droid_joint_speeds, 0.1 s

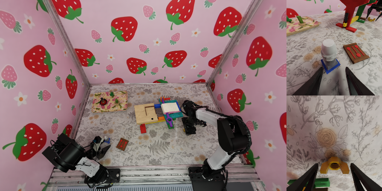R joints 12 99 56 -47 0 100, 275 -249 24, 0 0 -100, -100 -2 0, 79. L joints 58 94 20 -39 62 113, 180 314 29, 66 -62 -43, -67 -74 5, 56. Camera -107 71 893, 63 -1 -78, -2 -100 0

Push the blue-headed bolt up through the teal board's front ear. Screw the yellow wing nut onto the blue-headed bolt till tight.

[-0.01, 0.00, -0.02, 0.01, 0.00, -0.01, 0.16, -0.04, 0.05, -0.04, 0.16, 0.02, -0.08, 0.42]
